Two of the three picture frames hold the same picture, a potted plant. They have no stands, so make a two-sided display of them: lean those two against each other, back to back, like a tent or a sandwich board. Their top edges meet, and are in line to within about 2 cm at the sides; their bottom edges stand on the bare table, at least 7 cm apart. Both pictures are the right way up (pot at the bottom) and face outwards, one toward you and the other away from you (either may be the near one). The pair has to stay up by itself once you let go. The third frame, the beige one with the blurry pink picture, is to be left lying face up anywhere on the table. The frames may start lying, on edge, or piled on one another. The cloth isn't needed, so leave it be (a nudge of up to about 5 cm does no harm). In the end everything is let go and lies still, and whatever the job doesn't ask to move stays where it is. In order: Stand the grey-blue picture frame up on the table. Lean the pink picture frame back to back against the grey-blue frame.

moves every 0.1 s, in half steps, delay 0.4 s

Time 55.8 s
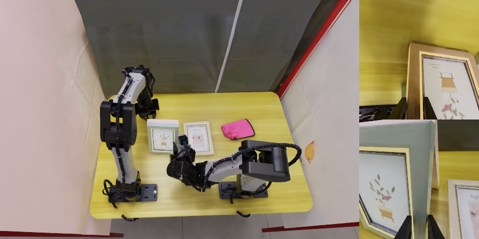C561 R493714339470533589595513528020 L466712363517595475597488520021

R501508497497498497535 L497504499496500501534
R500500500500500500535 L499496503499500503534
R501496491501496502526 L498488507503500501526
R501490480501494504500 L499480513507500502500
R502486467500488506500 L497470520511500500500
R505480457502486510500 L497462525515498501500
R508474448501480513500 L495452526519498499500
R507472444501480515500 L492442524523496500500
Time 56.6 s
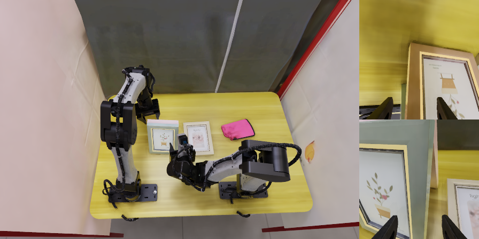C561 R494714339470534589595512528053 L466712363517595475597488520053

R510472441500478517500 L488428524527496498500
R510474443500476517500 L485418523532494499500
R513478450499480515500 L487416522532494499500
R509484469500488511500 L490436514523496500500
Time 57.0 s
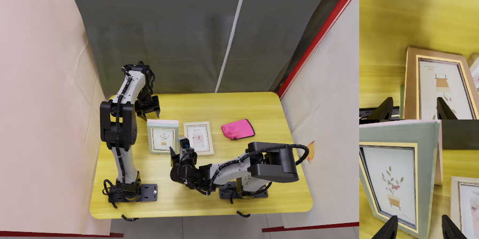C561 R494712333462532587592515535053 L467709366517596480597487520053

R505488473499490509500 L491444510522498500500
R508492476498490507500 L490452508519498499500
R512492474499490509500 L488448509520496501500
R510492477499490509500 L489446511522496500500
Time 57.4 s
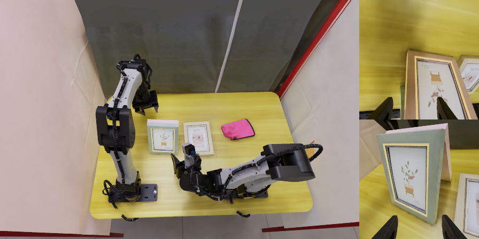C561 R495709326451530582587521545053 L465703369519598489597484520053

R511496479500490506500 L490444512522496500500
R509494479498492507500 L489446511522496500500
R507490478499492509500 L489446511522496500500
R506490481498492507500 L491450510520498501500
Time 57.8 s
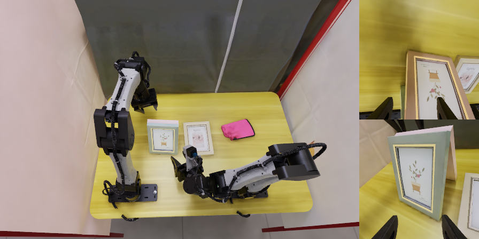C561 R495707322445528579583525549053 L465699370519598494596483520053

R508496486500494504500 L493456509517498500500
R508498493 L493460509515498501500
R508500493 L492464507515498501500
R506500493 L492464507515498501500
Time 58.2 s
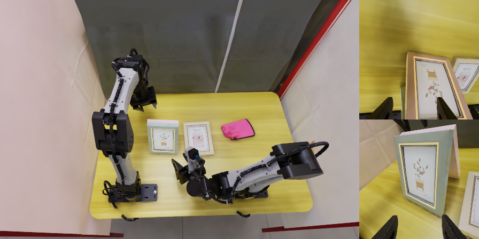C561 R495706320442527577581527552053 L464696370519598497596482520053

R506500493 L492466507515498501500
R505500492 L494466507515498501500
R505500492 L494466507515498501500
R505500492 L494466507515498501500
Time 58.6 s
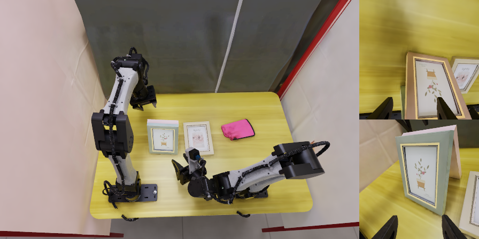C561 R496706319440527576580528553053 L464695371519598499596481520053

R506500493 L494466507513498501500
R506500493 L494466507513498501500
R505498496 L494470507513498501500
R503498497 L494476507511498500500
R503498497 L494480507509498501500
R503498497 L494480507509498501500
R503498497 L494480507509498501500
R503498497 L496480506509498501500
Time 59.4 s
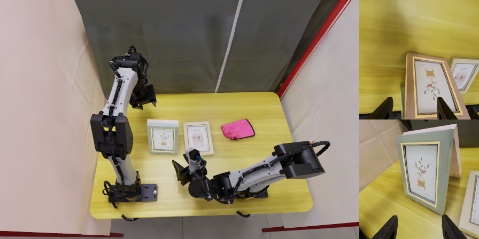C561 R496706319440527575580528554053 L464693371520598501596481520053

R503498497 L496480506509498501500
R503498497 L494480507509498501500
R503498497 L494480507509498501500
R503498497 L496480506509498501500
L496480506509498501500
L496480506509498501500
L496480506509498501500
L496480506509498501500
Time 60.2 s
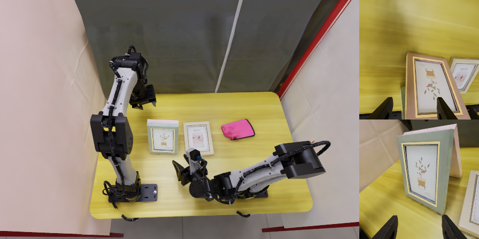C561 R496706318439526575579528554053 L464693371520598501596480520053

L496482506509498501500
L496486506507500502500
L495494504
L496500506
L497500503
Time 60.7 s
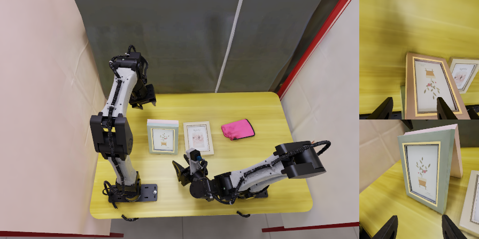C561 R496706318439526575579529555053 L464692371520598503596480520053

L497500503
L497500503
L497500503
L497500503
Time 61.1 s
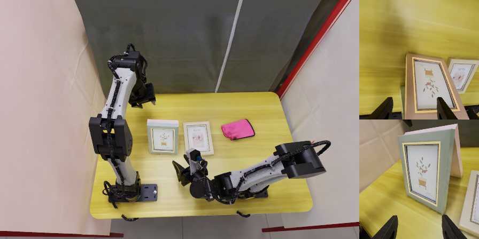C561 R496706318439526575579529555053 L464691371520598505596480519053

L497500503
hold
hold
hold
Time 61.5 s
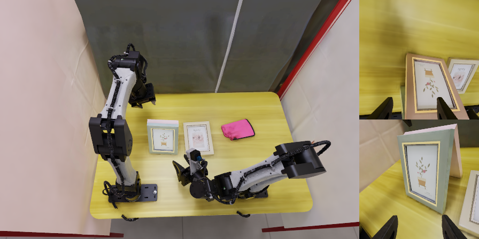C561 R496706318439526575579528555053 L464691371520598505596480519053

hold
hold
hold
hold
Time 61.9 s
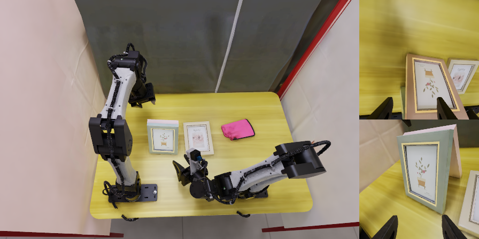C561 R496706318439526575579528554053 L464690371520598505596480520053

done
